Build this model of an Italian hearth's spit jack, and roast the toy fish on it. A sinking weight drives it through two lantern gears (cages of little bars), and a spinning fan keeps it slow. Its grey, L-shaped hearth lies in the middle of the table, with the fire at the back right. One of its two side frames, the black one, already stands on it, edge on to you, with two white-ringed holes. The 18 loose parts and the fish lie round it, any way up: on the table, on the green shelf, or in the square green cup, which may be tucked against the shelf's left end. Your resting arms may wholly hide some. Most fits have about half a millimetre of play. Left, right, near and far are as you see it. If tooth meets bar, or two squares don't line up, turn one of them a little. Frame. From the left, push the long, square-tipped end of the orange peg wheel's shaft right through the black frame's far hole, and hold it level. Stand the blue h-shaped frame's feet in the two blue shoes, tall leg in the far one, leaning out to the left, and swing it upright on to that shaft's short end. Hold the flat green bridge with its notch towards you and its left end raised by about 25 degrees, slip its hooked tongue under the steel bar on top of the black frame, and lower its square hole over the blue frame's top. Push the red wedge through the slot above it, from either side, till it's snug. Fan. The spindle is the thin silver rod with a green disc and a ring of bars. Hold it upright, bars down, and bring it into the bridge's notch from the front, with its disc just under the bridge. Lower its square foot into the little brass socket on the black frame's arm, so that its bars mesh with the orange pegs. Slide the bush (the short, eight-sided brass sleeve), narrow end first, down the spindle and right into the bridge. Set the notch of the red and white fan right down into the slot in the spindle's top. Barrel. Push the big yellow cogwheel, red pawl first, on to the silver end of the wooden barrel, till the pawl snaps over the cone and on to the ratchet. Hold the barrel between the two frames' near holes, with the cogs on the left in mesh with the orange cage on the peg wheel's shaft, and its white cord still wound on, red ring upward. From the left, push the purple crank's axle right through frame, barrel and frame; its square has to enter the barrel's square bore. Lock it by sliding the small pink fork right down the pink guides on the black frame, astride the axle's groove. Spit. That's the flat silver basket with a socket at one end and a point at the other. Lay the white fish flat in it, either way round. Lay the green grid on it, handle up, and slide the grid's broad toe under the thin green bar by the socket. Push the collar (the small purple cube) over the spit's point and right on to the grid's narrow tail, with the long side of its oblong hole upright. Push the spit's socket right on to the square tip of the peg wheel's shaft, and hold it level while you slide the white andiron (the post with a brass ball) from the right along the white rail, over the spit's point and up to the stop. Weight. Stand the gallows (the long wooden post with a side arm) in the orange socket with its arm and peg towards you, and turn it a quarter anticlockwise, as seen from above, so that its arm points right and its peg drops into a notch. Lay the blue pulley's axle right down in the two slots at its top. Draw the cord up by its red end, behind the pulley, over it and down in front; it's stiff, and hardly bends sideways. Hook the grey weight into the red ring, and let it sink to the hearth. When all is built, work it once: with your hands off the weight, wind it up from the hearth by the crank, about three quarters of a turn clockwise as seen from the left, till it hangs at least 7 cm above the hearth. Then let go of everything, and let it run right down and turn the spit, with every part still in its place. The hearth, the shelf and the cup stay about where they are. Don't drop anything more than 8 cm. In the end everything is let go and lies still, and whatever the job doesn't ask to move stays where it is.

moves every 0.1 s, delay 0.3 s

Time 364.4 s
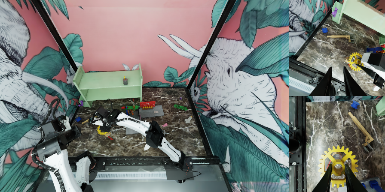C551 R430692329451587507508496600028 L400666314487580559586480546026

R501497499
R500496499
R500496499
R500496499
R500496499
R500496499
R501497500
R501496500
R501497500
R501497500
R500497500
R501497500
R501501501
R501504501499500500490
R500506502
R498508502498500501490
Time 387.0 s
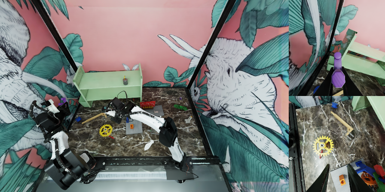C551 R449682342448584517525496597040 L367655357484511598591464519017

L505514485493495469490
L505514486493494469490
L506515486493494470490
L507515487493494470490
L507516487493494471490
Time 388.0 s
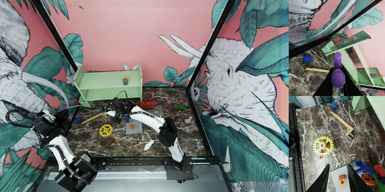C551 R449682342448584517525496597040 L371662346484534593546420538018

L509521488492492471490
L510521489492492471490
L510521489492492472490
L511522489492492471490
L511523489491491471490
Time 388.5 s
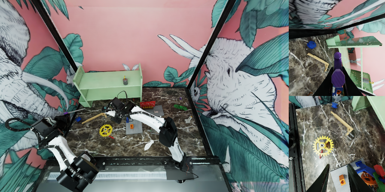C551 R449682342448584517525496597040 L373671341488547587512414549018

L511525489490491470490
L512526489490491470490
L512526489490491471490
L513526489490491471490
L514527489489491471490
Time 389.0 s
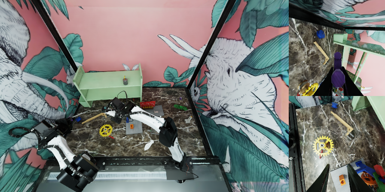C551 R449682342448584517525496597040 L376677337493556582484418555018

L515528488488490470490
L517529487488490469490
L518529486488490469490
L519531486487490469490
L521532485487490468490
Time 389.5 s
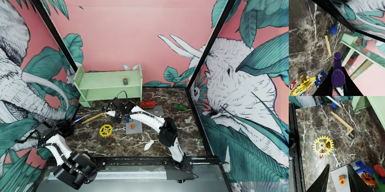C551 R449682342448584517525496597040 L378685334501565576457432559018

L523534485486490468490
L525535484486490467490
L526534484485490467490
L527534483485489467490
L527533484486490469490
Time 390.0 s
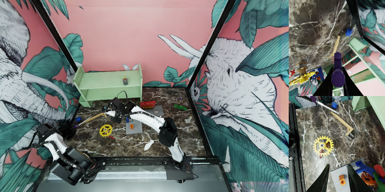C551 R449682342448584517525496597040 L381694331511572568432456558018

L525526486488492474490
L523523488490494477490
L521520489492495480490
L521521489492495481490
L520519490493496483490
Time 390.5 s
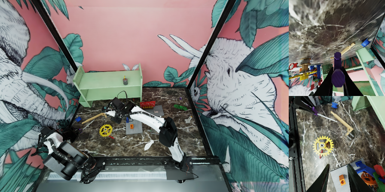C551 R449682342448584517525496597040 L384703328521576562420477555018

L519515492494496485490
L518514492494497485490
L518515492494497485490
L519515492493497484490
L519513491494498485490
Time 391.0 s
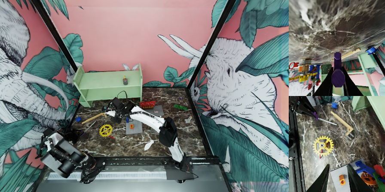C551 R449682342448584517525496597040 L386708326525576560416486552018

L518509492495498486490
L518507492495498487490
L518507492495499488490
L518507492495499488490
L518506492495499488490
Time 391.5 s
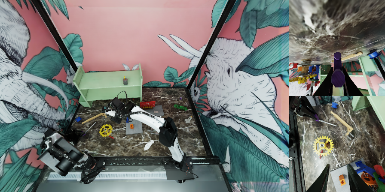C551 R449682342448584517525496597040 L386711326527576559415490551018

L517505492496499489490
L514503494496499491490
L510501495497499494490
L506501497498500496490
L503500499
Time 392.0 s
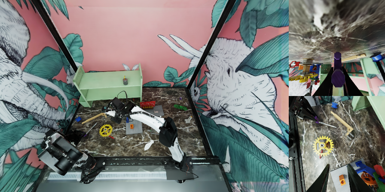C551 R449682342448584517525496597040 L389712325531576558414497550018

hold
hold
hold
hold
L499501501
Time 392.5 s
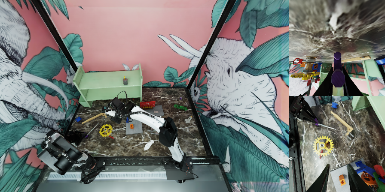C551 R449682342448584517525496597040 L391713324534575556413503550018

L499503501
L499504501
L498506500
L498507500
L498508501
L498507501
L498507501
L498505501
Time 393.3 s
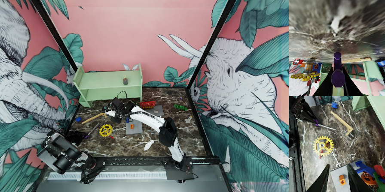C551 R449682342448584517525496597040 L391714324535575555413504550018

L498505501
L498505500
L497505499
L497505499
L498505499
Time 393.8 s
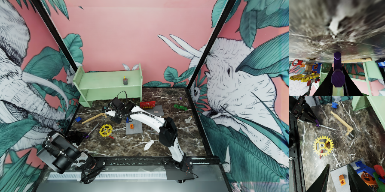C551 R449682342448584517525496597040 L391714324535575557413503550018

L500500500500500500490
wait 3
R514498498503499503500 L500500500500500500524
R528497497506498506500 L500500500500500500524
R535495497511497510508 L497493497500500502520
R531481503517496517508 L494486494501500504500
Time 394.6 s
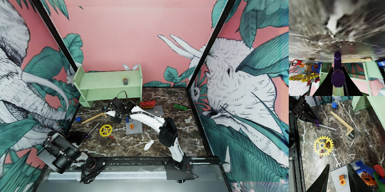C551 R449683342448583517525496597040 L391715325535574557413503550020

R519473508522495522509 L492481489501500503500
R513476508524494523505 L489477486501500503500
R511479507525494522507 L490474483500502502500
R512480505525494521505 L494471480499504501500
R513476503526495521507 L502470483496512503500
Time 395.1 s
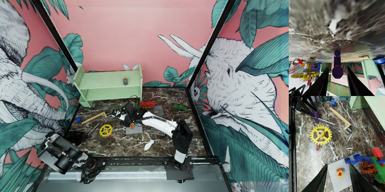C551 R463686340440577524523488597050 L389712323533574558413501549040

R514473502527495522505 L511471488494520504500
R516472499528496521507 L518476493493524505500
R519472497528497521505 L521481495492526504500
R520472494528497520507 L522486496492525504500
R522470493529498520505 L520488497492524505500
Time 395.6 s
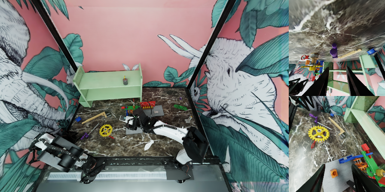C551 R471687339426557537522469592061 L386702319534577554418496557040

R523469492530499520507 L519489498492524507500
R524468490530499519505 L518490499493524507500
R513467494529500519507 L516490499493523508500
R503465498528500518500 L515491499493523508500
R497468501522500515500 L515490499494523509500
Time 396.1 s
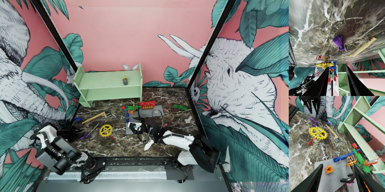C551 R481686336417532546526448582072 L393697320542584535441496581040

R500476501515501510500 L515490500495523509500
R502480499509501508500 L515490499495522510505
R503487499506502505500 L514491500495522510505
R503493498503502504500 L514491500496522511500
R503496498502501502500 L513490500497522511500
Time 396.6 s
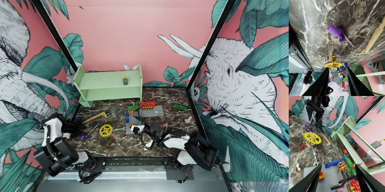C551 R482679336414509550533435569077 L400695323541589517470496595041

R503497499 L514490500498522511500
R503497500 L513490500498522511500
R502497500 L513490501499523512500
R502498500 L513490501499523512500
R501498501 L514490501501523512500
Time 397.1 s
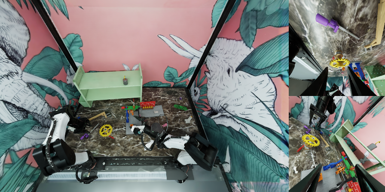C551 R482677335414505550535434566077 L408692325532595503504496600044

L513490501501522512500
L514490501502522512500
L514490502503522512500
L514491502504522512500
L514492502504522512500
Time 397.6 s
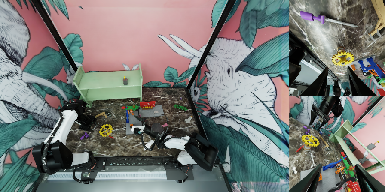C551 R483677335414504550536434566077 L416690326522597496532497595044

L515493503505522512505
L514495504506521511505
L508495504506515509500
L504499506506510507500
L502502507506507506500
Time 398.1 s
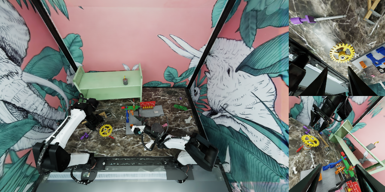C551 R483677335414504550536434566077 L425688327509599495560499580047

L502505507505507505500
L502506505504506505500
L501506505504506504500
L501506505504506504500
L501507505504506504500
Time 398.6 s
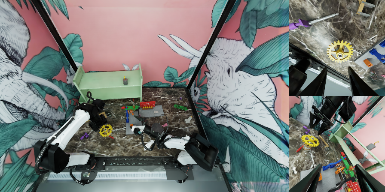C551 R483677335414504550536434566077 L429689327503600497570500571049

L501505505504505504500
L499502505504503503500
L498500505503502503500
L497499504503501503500
L497499503503501503500
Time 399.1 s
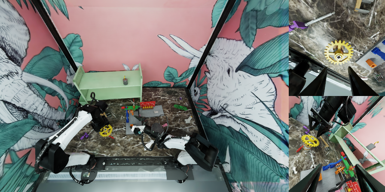C551 R483677335414504550536434566077 L431692327501600499574500567049

L497499503503501502500
L497499503
L498499502
L498498501
L499498500
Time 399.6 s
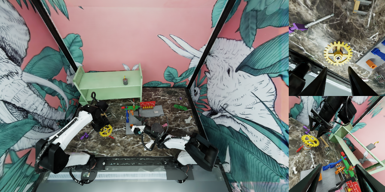C551 R483677335414504550536434566077 L430693328499600500575500566049

hold
hold
hold
hold
hold
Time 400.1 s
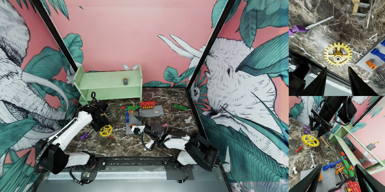C551 R483677335414504550536434566077 L430692328499600502575500566049

L500509501499502501500
L499517503499503501500
L499521504499504501500
L500517506500503501500
L501514507
L500513507
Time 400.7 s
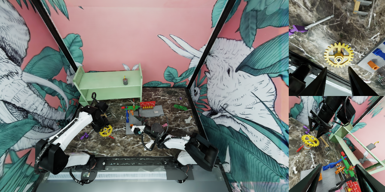C551 R483677335414504550536434566077 L430695328498600501577501564049

L500513505
L500513504
L500512504
L500512504
L500511504
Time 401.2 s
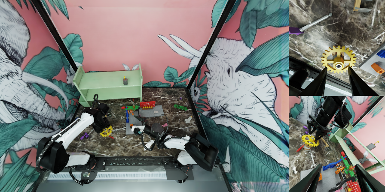C551 R483677335414504550536434566077 L430700328498600502578501562049

L500508503
L500506503
L499504503
L499504502
L499503501
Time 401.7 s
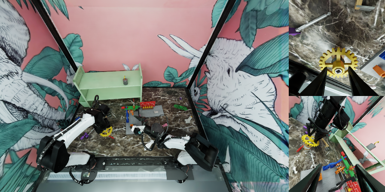C551 R483677335414504550536434566077 L430703329498600502578500562049

L499504501
L499503501
L499502501
hold
hold
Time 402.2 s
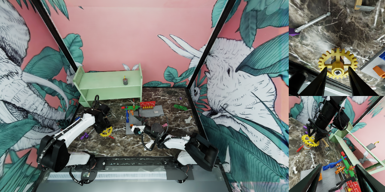C551 R483677335414504550536434566077 L430703329498600502578501562049

L500500500500500500460
L500500500499500500460
L500500500499500500471
L500500500500500500474
L500500500500500500474
